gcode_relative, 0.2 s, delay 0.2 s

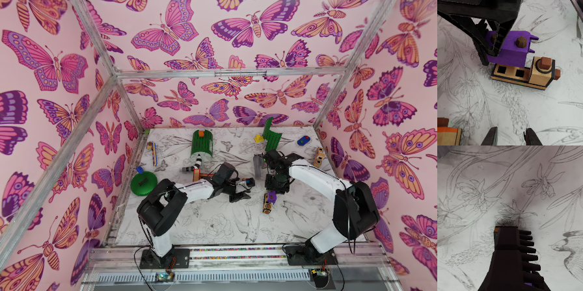R 256 -181 79, 0 2 -100, -27 -96 -2, 32. L 242 -64 77, -4 -82 -57, -100 5 0, 26. Camera -105 73 888, 62 0 -78, -2 -100 -1

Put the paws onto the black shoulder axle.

T1 G91 G1 X-0.7 Y2.9 Z-4.5 A0.4 B-0.8 C-0.5 S0.0
T2 G91 G1 X0.0 Y0.0 Z-0.3 A0.0 B0.0 C0.0 S26.2
